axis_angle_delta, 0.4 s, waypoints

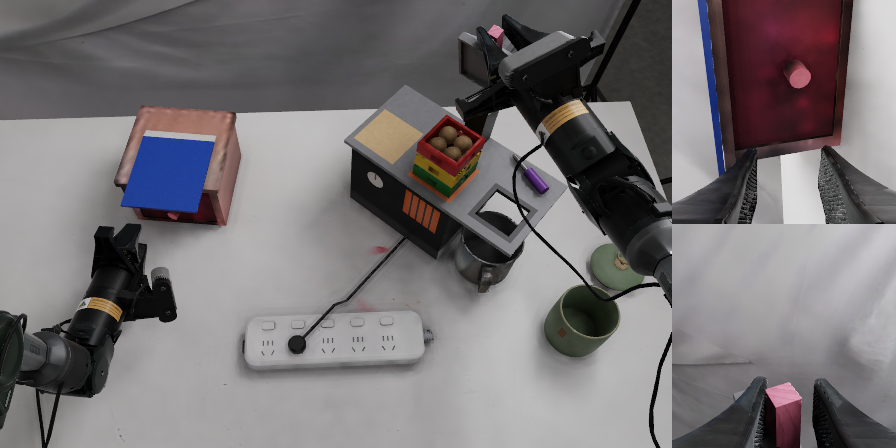R 537 -182 368, 93 36 3, 34 -90 27, 25. L 437 287 78, 95 -9 -30, -30 2 -95, 33. Camera 8 6 847, 51 -1 -86, -2 -100 0

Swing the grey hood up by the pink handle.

right position: 2.5 -2.4 1.1; rotation: 0.99 0.12 0.04 18.6; gripper: 2.5
left position: 1.8 0.5 3.5; rotation: 0.01 -1.00 0.01 7.6; gripper: 3.3
